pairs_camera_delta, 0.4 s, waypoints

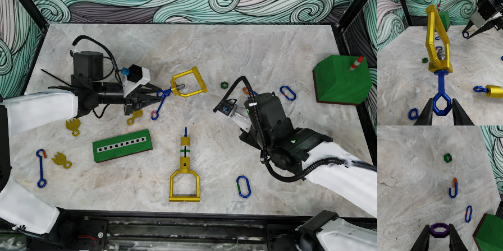R 176 -24 669, -1 -31 95, 48 -83 -27, 23. L -88 -87 672, 93 -2 36, 15 93 -34, 25. Camera 698, -2 -42 -91

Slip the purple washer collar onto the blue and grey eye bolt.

R: position x=-52 y=-28 z=-30 rotation rx=+10.5 ry=+1.5 rz=-20.1 grip=-23 | L: position x=+0 y=+0 z=+0 grip=-25
